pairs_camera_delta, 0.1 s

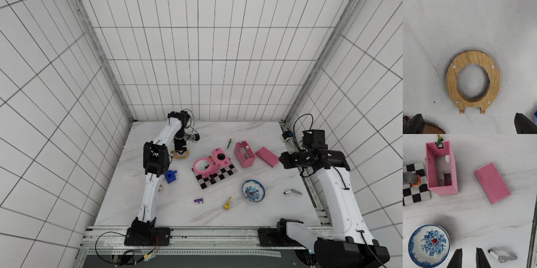R 366 112 731, -11 15 98, 98 -15 13, 16. L -129 78 992, -7 64 76, 18 76 -63, 93. Camera 882, 0 -64 -76

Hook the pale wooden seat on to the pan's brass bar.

R: position x=+0 y=+0 z=+0 rotation rx=-0.1 ry=+0.0 rz=+0.0 grip=-1 | L: position x=+0 y=+3 z=+2 rotation rx=-0.6 ry=-0.1 rz=+0.4 grip=+1
